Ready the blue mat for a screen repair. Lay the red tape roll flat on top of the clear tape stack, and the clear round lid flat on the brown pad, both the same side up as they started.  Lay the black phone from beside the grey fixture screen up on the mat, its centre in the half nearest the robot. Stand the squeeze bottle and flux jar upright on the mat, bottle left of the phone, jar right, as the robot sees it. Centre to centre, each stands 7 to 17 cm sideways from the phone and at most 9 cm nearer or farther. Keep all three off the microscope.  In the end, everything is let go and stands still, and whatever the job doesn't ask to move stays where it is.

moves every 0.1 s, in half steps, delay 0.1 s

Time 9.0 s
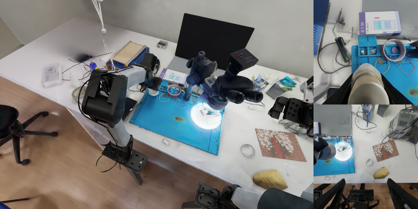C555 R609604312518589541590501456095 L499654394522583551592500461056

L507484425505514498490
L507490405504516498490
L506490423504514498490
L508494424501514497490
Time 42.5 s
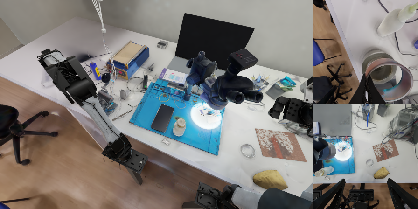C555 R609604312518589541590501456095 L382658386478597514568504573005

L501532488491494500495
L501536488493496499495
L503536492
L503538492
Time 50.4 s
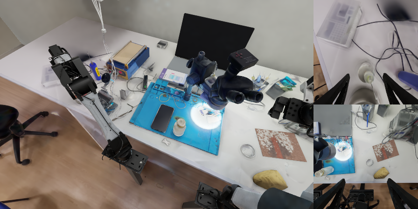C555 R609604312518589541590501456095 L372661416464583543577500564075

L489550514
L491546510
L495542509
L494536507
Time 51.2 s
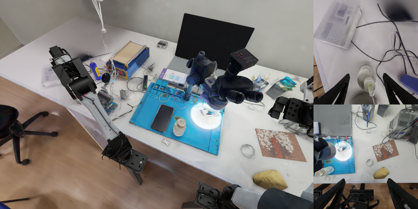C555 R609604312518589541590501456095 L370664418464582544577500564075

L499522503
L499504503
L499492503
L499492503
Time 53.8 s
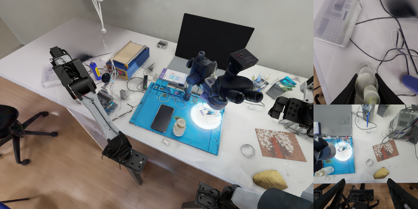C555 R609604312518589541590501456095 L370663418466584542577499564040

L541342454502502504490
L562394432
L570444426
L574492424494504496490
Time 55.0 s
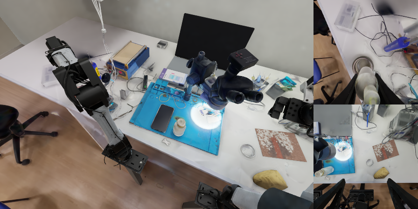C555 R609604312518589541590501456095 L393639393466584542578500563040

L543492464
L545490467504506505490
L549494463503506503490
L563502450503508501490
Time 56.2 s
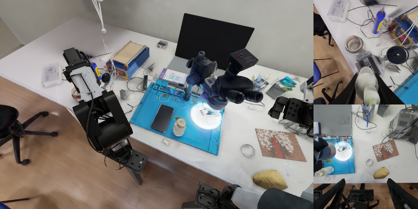C555 R609604312518589541590501456095 L420635374470581550585500552040

L569512478497520497490
L566512482497520497490
L572516486497524497490
L589520485495530498490
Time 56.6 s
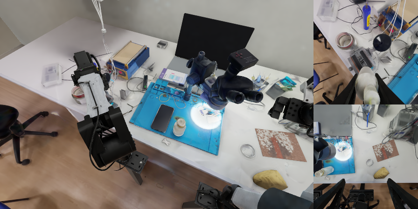C555 R609604312518589541590501456095 L432635372476581554591500542040

L568516486495522498490
L566516491497522499490
L570522496497524499490
L585526495496528500490
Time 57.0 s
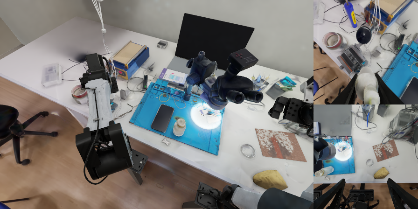C555 R609604312518589541590501456095 L445636371484581557596500527040

L560518498497520499490
L556518504497518499490
L558524507497518499490
L577528512497526499490
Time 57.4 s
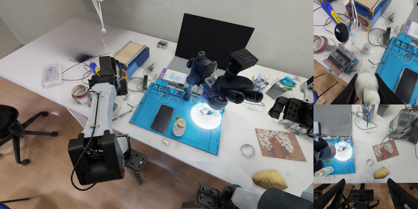C555 R609604312518589541590501456095 L457637371494581559599500512040

L581528521500528500490
L578526529502526499490
L574528535503526501490
L572528536503524501490
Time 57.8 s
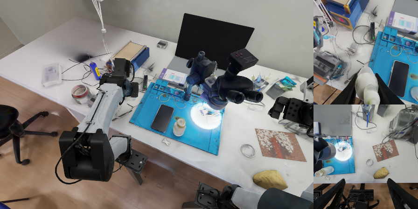C555 R609604312518589541590501456095 L472641372506582557600499492040

L575528537504526500490
L573528538504526500490
L569540538504524500490
L564550536504520500490
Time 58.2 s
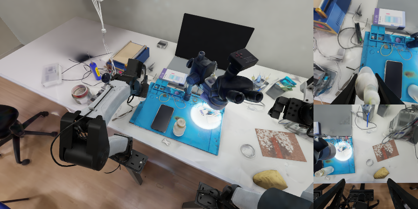C555 R609604312518589541590501456095 L484645376515582556597499476040

L550548530504516500490
L535548526506512499490
L521542523508506499490
L516540521506504499490
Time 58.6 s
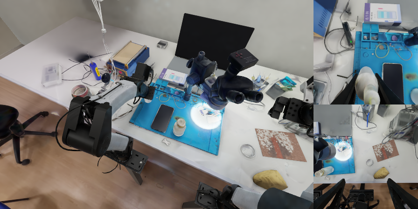C555 R609604312518589541590501456095 L492653379519582554595499468040

L514536518504504500490
L512530517
L507526512
L507526510
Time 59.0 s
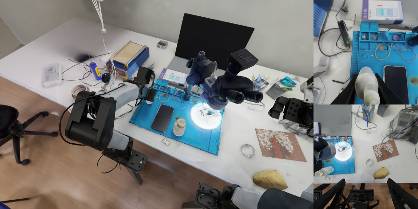C555 R609604312518589541590501456095 L493658380520581555594499467040

L506526508
L505528507
L503528507
L502524505
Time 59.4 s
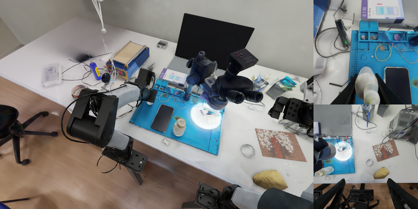C555 R609604312518589541590501456095 L494661381520581555594499466040

L502516505
L502512504
L502512504
L501512502
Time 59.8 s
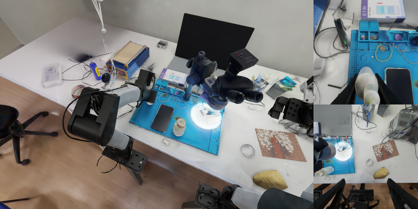C555 R609604312518589541590501456095 L494662382520581556594499466040

L501512502
L502512499
L500508500
hold
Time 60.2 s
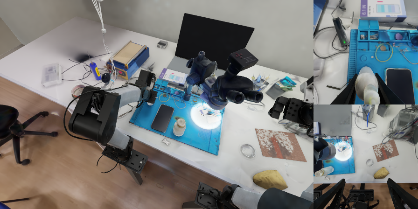C555 R609604312518589541590501456095 L494663382521581555594499466040

hold
hold
hold
hold
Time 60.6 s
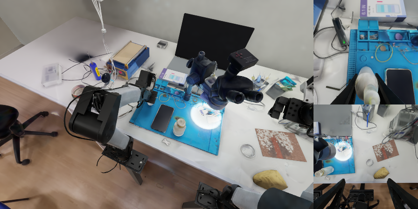C555 R609604312518589541590501456095 L495663382521581555594499466040

R501526497500502500500 L497500499500500500533
R504552494500506500500 L499500498500500500533
R504576489500508500500 L496490491500500500529
R511578491503512497500 L495480483
R518576496506514493500 L491470474
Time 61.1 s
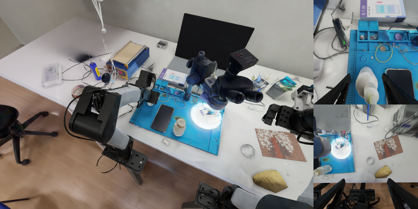C555 R608615310516591538590503456095 L495663382521580556594499466072

R519548503508512492500 L491474475
R521548504508512492500 L489472470
R523554503508512492500 L487470466495500502500
R520574496504514494500 L485460461
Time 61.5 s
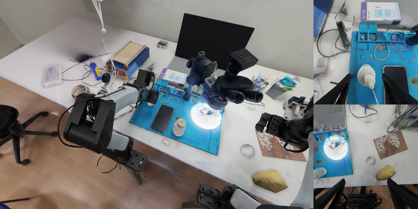C555 R608626309518591537588502452095 L494658379521579557594499466072

R519556498504512494500 L486462469
R520552502506512493500 L488454473
R522556501508514492500 L486448473495498502500
R520574496506516493500 L485440470494498501500
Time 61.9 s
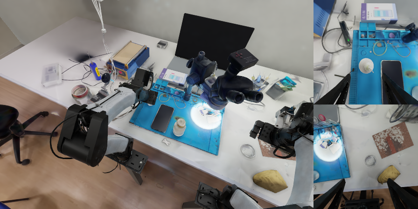C555 R609638308519591535586502448095 L492653375521580556594500466072

R518556496504514494500 L486448473494498501500
R522554499505512491494 L482446475490496502500
R524556500507514490494 L477440477485494505500
R522574495506514493500 L474426481483492505500
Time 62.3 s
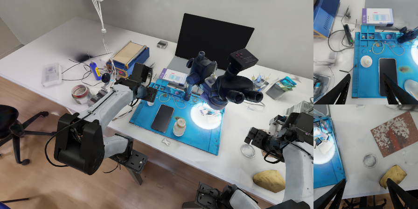C555 R610649306521592534583502444091 L491645373520581556594500466072

R521552497506512493500 L479444483486494504500
R521532504508510492500 L477458477483494505500
R521520508507508490500 L475470474478494505500
R517526504504508494500 L476462480480494504500
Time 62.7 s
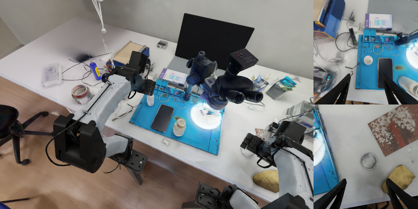C555 R610658305523591534581501441089 L488635373518583553595500469072

R513528499501508497500 L479458483485494505500
R513524499501508497500 L485466480486496504500
R512516497501506497500 L489482479486498504500
R510510498501506497500 L488484481488498503500
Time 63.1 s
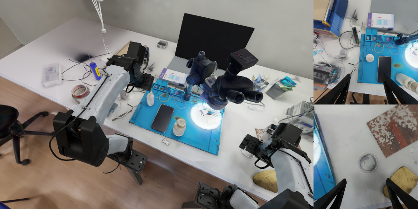C555 R611662305525591534580501440089 L486628373515585550596500472072

R507506497 L486484484490496502500
R505506498 L488478488492496501500
R505506496 L491476489492496501500
R505506496 L491476489492496501500
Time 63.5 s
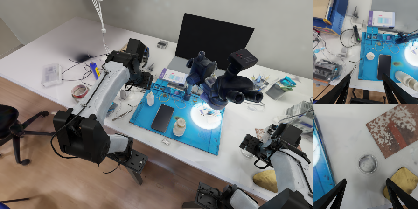C555 R612662305526590535579501439089 L485626372514587547596500472072

R502506495 L491480489492496501500
R503504497 L490486487494496501500
R503502497 L490490487494498501500
L493494488
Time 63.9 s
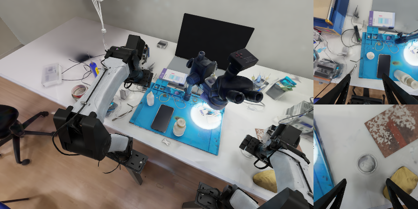C555 R612663305526590534578501438089 L485624372513588546596500473072

L493492490
L497492493
L497490493
L498492495
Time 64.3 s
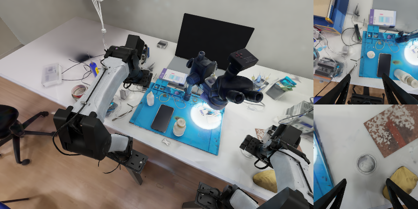C555 R613663305527590534578500437089 L484624371512589545596500473072

L498496495
L498500496
hold
hold
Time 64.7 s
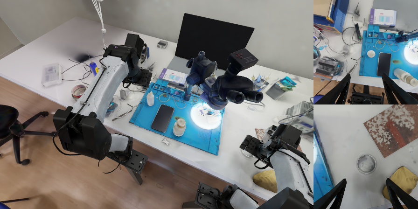C555 R613663305527590534578500437089 L484623370512589544597500474072

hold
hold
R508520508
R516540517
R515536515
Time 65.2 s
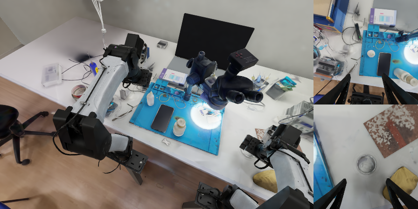C555 R613664305526590533578500437089 L484623370512589544597500474072

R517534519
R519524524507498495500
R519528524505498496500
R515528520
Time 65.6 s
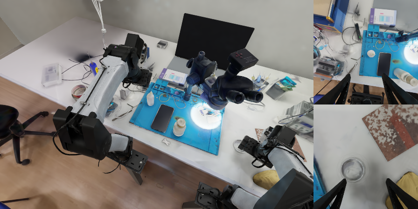C555 R615671307526591532578501437089 L484623370512589544597500474072

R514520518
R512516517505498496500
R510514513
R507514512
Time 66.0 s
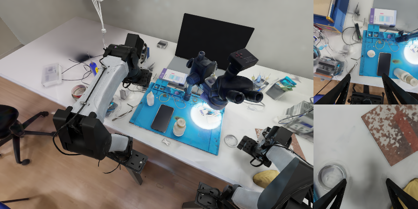C555 R616675309526591533578501437089 L484623370512589544597500474072

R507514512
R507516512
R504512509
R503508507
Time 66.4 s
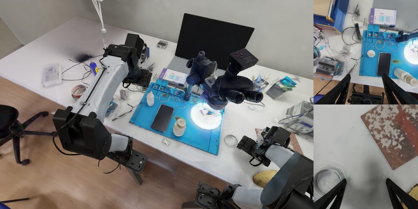C555 R618677310526591533578500437089 L484623370512589544597500474072

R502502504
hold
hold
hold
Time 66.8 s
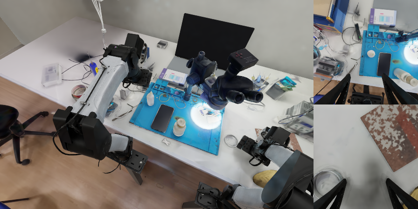C555 R618678310527590534578500437089 L484623370512589544597500474072

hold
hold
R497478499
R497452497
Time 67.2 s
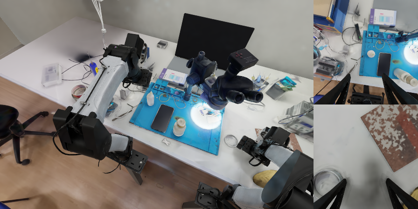C555 R618678310527590534578500437089 L484623371512589544597500474072

R475440513
R458432534
R455450533
R447474530499506503494
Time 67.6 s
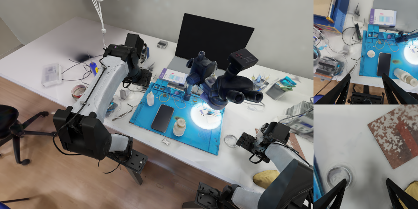C555 R614671313526590535580500440089 L484623371512589544597500474072

R447486528498510501494
R446486537499510498500
R461496537502510499500
R482506528502514499500
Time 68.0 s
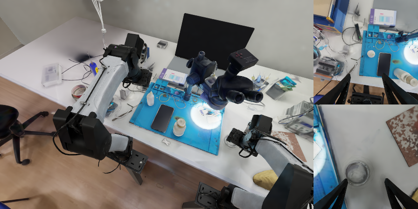C555 R603671318524591534582500442084 L484623371512589544597500474072

R493514523501514497500
R497510523505512496500
R501508522507508495500
R506508515505508496500
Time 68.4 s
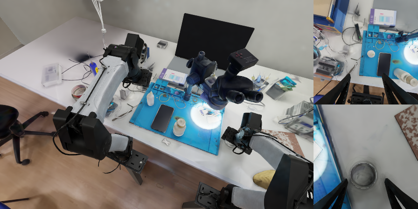C555 R600674320524592532580500440084 L484623371512589544597500474072

R508512509503506497500
R505514507
R504514505
R504512505
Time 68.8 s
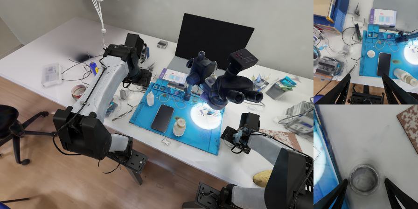C555 R601677322525591533579500439084 L484623371512589544597500474072

R504508505
R504502505
R504498505
R503498503
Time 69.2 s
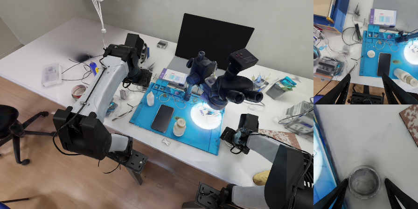C555 R601678322525591533579500439084 L484623371512589544597500474072

hold
hold
hold
hold
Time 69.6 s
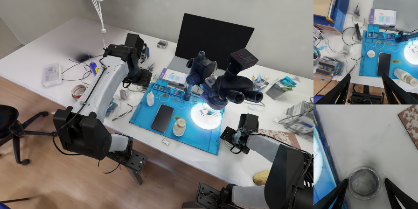C555 R601678322526591533578500438084 L484623371512589544597500474072

hold
hold
hold
R500498500500500500460
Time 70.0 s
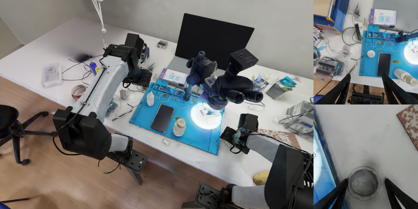C555 R601678322527590533578500437084 L484623371512589544597500474072

R500498500500500500460
R500498500500500500460
R500498500500500500460
R500498500500500500460
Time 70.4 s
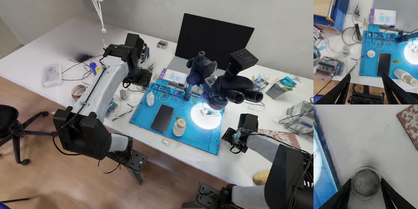C555 R601678322527590533578500437065 L484623371512589544597500474072

R500498500500500500460
R502476499
R503452497
R529430485
R556416478
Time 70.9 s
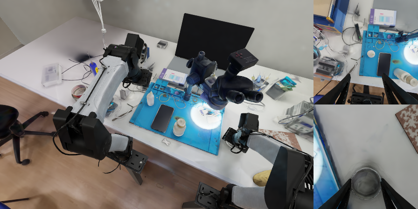C555 R601676322527591532578499437065 L484623371512589544597500474072

R574440465
R573470457497494503490
R566492456495488504490
R540494476499486503490
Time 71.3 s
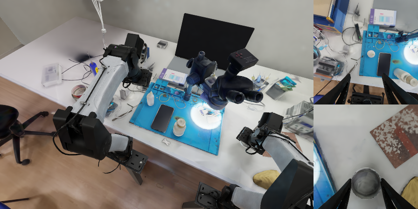C555 R614667316530590532574499432065 L484623371512589544597500474072

R546490484501484502490
R555490485503484501490
R575488476503488503490
R555490485504488500490
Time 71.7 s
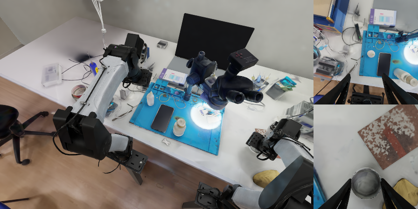C555 R623667310529591530574499433065 L484623371512589544597500474072

R550488489504486500490
R553490488504486500490
R574488479504488500490
R557490486504490500490
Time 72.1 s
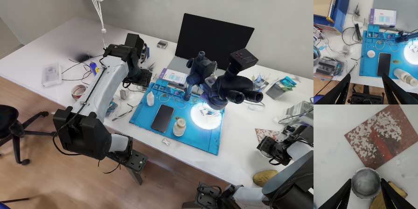C555 R631667306528591530575498434065 L484623371512589544597500474072

R555490491504488500490
R561492495505488502490
R577494492505488502490
R581500510506492499490
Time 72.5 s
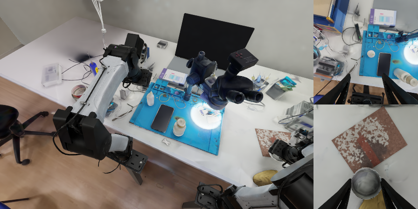C555 R644667302528591530575498434065 L484623371512589544597500474072

R571504537506490499490
R566508556507490501490
R548502549506490499490
R536506548506492499490
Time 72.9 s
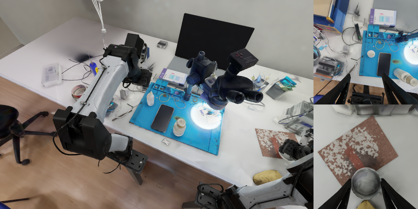C555 R657669305528591530576499435065 L484623371512589544597500474072

R526510543506494499490
R529514546506494499490
R529514542506496499490
R526508534506498499490
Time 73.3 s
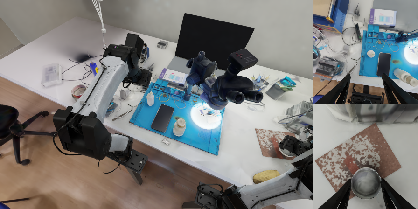C555 R660672310526591531577499437065 L484623371512589544597500474072

R521506528505500498490
R516508521505500498490
R512512517
R513514514
